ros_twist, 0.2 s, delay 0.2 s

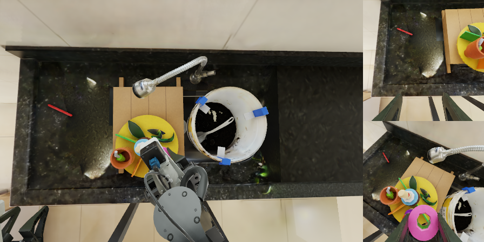R 411 7 301, 58 35 -73, 52 -86 0, 39. L 288 309 262, 57 -1 -82, -1 -100 0, 60. Camera 459 -10 692, 8 -7 -99, -1 -100 6

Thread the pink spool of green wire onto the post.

right_twist: {linear: {x: 0.013, y: 0.058, z: -0.004}, angular: {x: -0.01, y: 0.00, z: -0.01}}
right_gripper: {position: 0.000}
left_twist: {linear: {x: 0.000, y: 0.000, z: 0.000}, angular: {x: 0.00, y: 0.00, z: 0.00}}
left_gripper: {position: 0.060}
